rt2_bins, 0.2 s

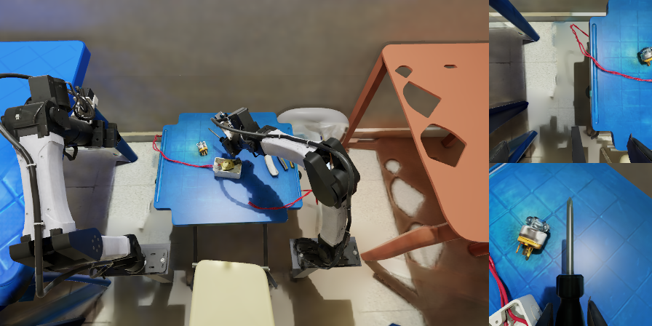R 390 10 89, 46 46 -76, 71 -70 1, 25. L 275 351 299, 46 -1 -89, -1 -100 0, 92. Camera -159 -20 910, 49 -3 -87, -4 -100 1

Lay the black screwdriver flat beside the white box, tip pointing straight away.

0 111 116 128 126 131 108 229 128 128 128 128 128 128 0
